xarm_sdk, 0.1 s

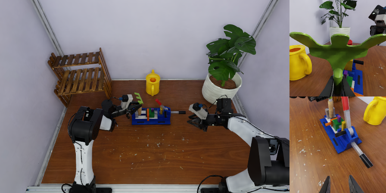R 337 -188 127, 34 76 -56, 91 -42 -1, 30. L 433 83 133, 33 -94 3, -94 -33 -2, 13. Camera -108 43 882, 63 1 -78, 0 -100 -1
right.set_servo_cartesian([336.6, -187.7, 126.7, -179.1, -56.1, 64.7])
right.set_gripper_position(282)
left.set_servo_cartesian([433.2, 83.2, 132.6, -34.2, -87.8, 143.5])
left.set_gripper_position(118)

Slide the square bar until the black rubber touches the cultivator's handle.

right.set_servo_cartesian([358.5, -192.7, 109.9, -175.4, -59.8, 60.3])
right.set_gripper_position(287)
left.set_servo_cartesian([433.2, 85.0, 127.0, -2.9, -87.5, 111.8])
left.set_gripper_position(97)
